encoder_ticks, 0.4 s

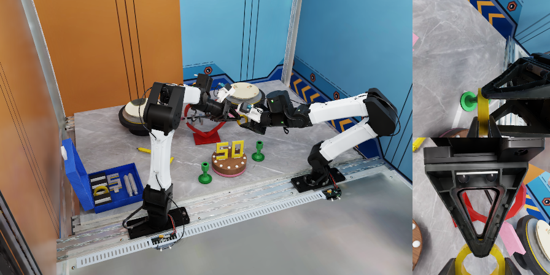R joints 44 51 25 3 10 -35, 253 -105 158, 77 49 -41, 64 -51 58, 47. L joints -39 105 77 -22 51 -4, 266 -81 164, -18 -86 -48, -74 -21 64, 10. Camera -760 404 920, 75 -26 -60, -33 -94 0
2547,2631,2327,2086,2163,1653,47,1599,3244,2923,1800,2633,2002,10

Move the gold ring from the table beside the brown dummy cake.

2553,2633,2323,2097,2167,1652,68,1599,3247,2925,1799,2633,2004,0
